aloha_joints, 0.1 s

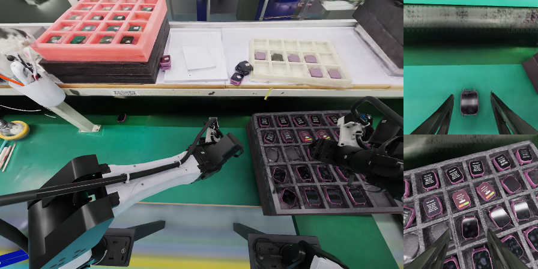R joints -23 72 50 -33 -3 -7, 303 -419 145, 56 -17 -81, -26 -96 3, 60. L joints -55 125 82 -11 -36 -43, 380 -67 52, 77 -5 -64, -2 -100 5, 60. Camera 119 -40 565, 48 3 -88, 3 -100 -2
[-0.962, 2.183, 1.438, -0.189, -0.636, -0.746, 0.65, -0.409, 1.249, 0.870, -0.576, -0.058, -0.129, 0.65]

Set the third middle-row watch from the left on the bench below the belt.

[-0.979, 2.197, 1.449, -0.197, -0.672, -0.768, 0.65, -0.424, 1.272, 0.867, -0.572, -0.079, -0.160, 0.65]
